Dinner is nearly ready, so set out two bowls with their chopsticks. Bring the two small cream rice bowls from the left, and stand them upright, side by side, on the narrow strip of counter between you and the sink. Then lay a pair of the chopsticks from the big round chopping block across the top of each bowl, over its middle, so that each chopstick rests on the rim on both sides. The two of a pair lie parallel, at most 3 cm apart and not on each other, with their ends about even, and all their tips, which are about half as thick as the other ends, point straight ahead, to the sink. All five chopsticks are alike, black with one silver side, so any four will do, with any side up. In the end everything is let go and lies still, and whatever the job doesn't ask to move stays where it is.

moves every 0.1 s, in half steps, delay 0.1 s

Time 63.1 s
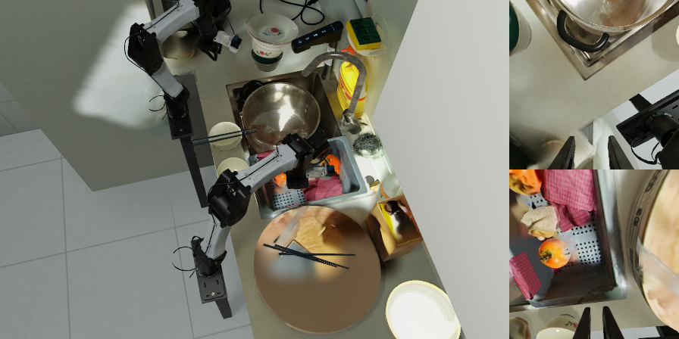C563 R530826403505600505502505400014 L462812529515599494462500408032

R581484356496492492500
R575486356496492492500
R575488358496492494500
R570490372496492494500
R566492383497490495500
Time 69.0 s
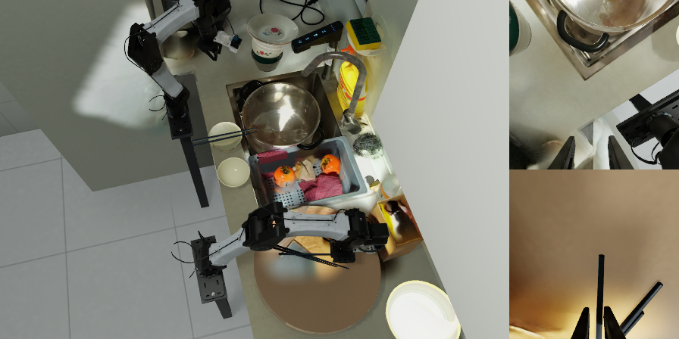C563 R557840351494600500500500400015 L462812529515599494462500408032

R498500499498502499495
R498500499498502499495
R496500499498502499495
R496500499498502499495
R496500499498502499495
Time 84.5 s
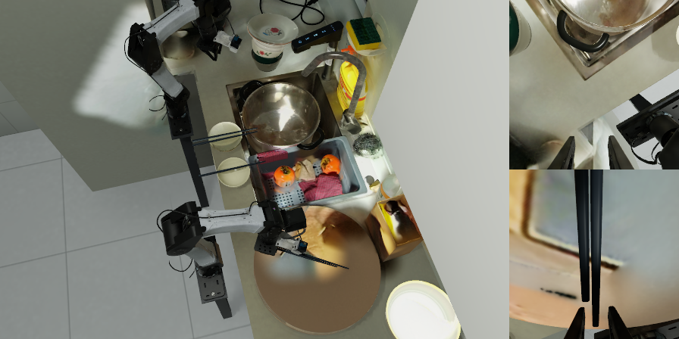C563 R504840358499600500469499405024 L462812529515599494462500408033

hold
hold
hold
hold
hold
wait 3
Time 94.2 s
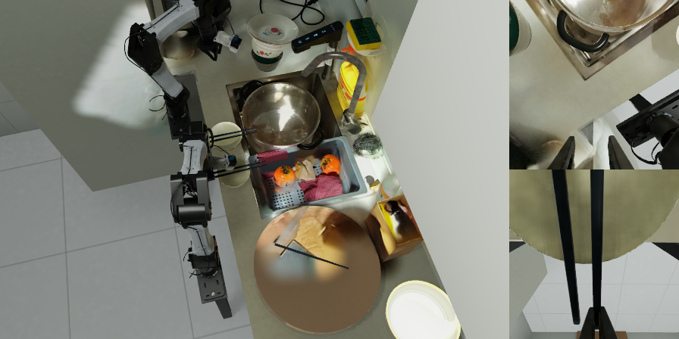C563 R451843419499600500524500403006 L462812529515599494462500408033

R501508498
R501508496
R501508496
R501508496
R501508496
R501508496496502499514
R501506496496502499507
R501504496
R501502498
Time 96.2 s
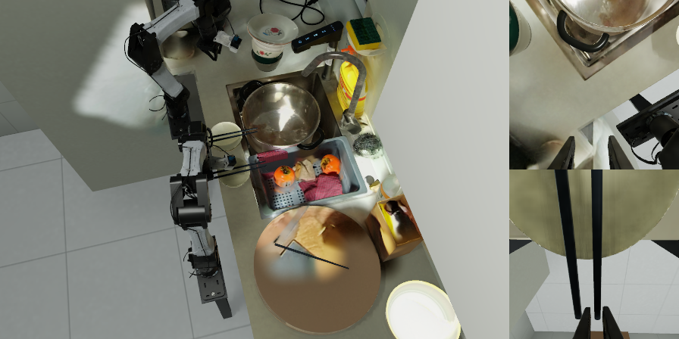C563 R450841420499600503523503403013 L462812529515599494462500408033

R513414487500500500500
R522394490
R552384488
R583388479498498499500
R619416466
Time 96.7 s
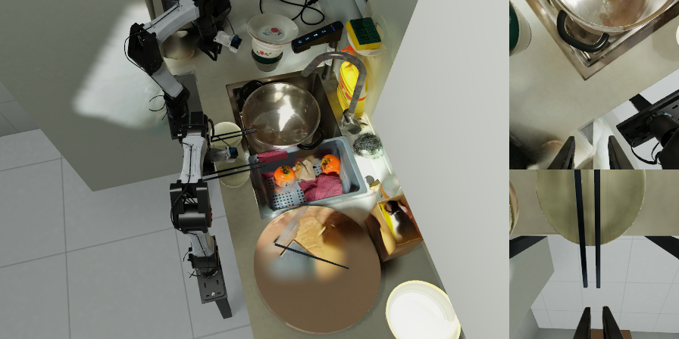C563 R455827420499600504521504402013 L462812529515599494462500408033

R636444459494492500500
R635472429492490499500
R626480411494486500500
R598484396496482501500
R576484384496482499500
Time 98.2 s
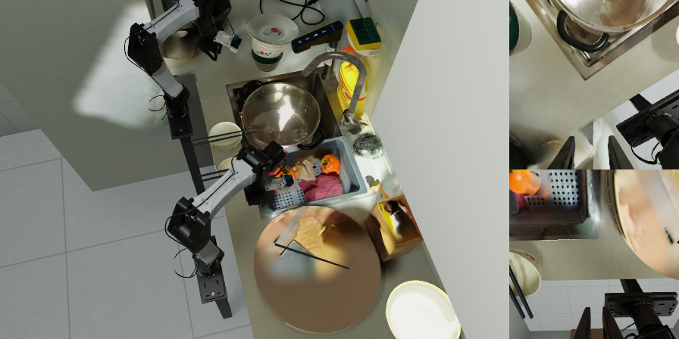C563 R494819389499600499522499403013 L462812529515599494462500408033

R497492491
R499492491
R499492491
R497492491
R497492491
R499492491
R499492491
R497492491
R497492489
R499492491
R497492491
R499492491
R499492491
R499492491
R499492491
R499492491
R499492491
R499494491
R499496496
hold
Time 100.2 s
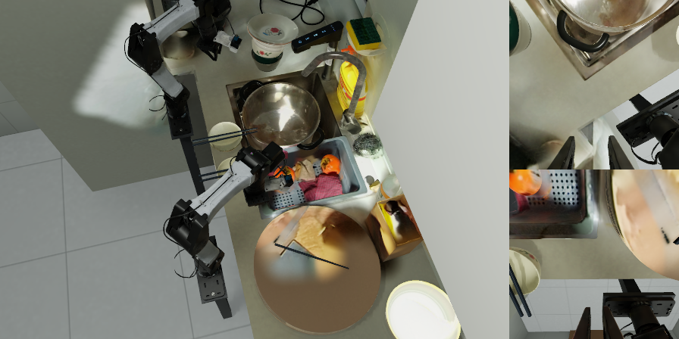C563 R494818388500600499523499403013 L462812529515599494462500408033

hold
hold
hold
hold
hold
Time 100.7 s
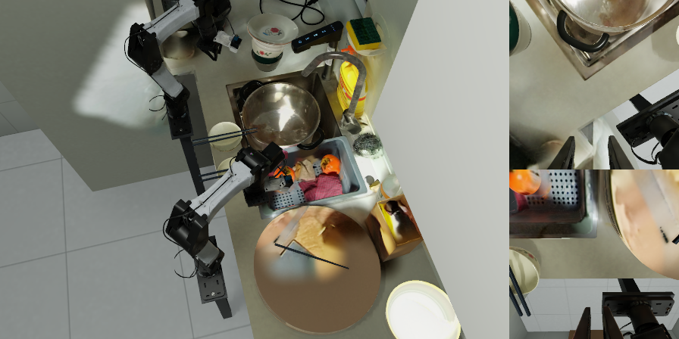C563 R494817388500600499524499403013 L462812529515599494462500408033

hold
hold
hold
hold
hold
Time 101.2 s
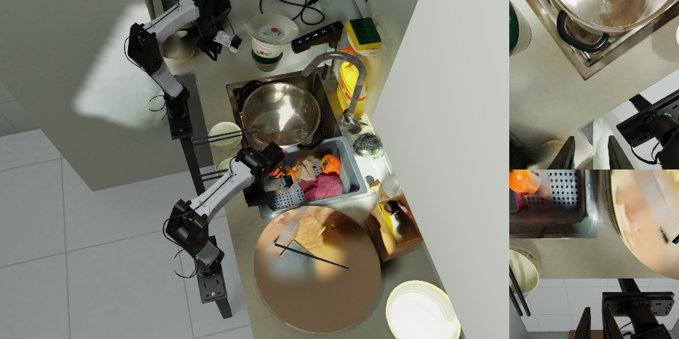C563 R494817388500600499524499403013 L462812529515599494462500408033

hold
hold
hold
hold
hold
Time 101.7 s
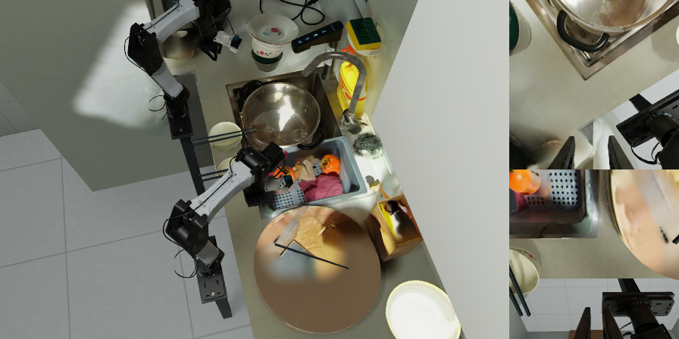C563 R494817388500600499524499403013 L462812529515599494462500408033

done
